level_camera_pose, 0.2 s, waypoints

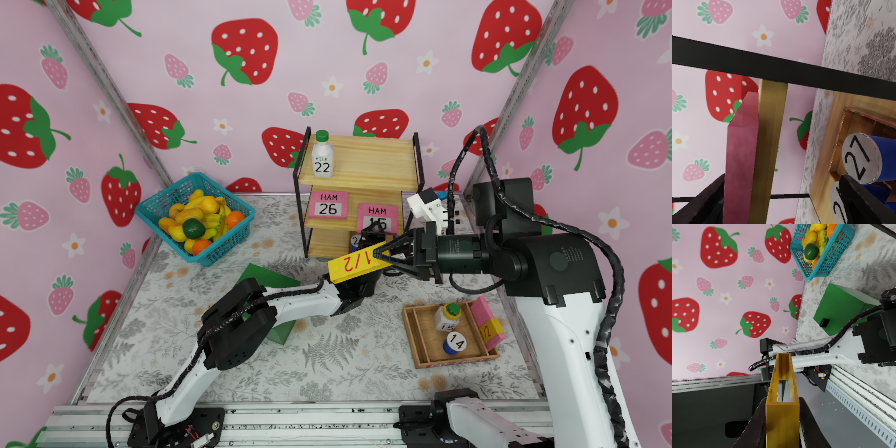R 74 386 250, -91 36 22, 40 91 14, 17. L 115 635 480, 29 15 95, 13 97 -20, 77. Camera 791, 0 77 63, 100 0 0
R518597313409536522540591514017 L529659370529515595513597480077

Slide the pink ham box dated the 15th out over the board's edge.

R518597312409536522540591514000 L528655365528522594505597476076
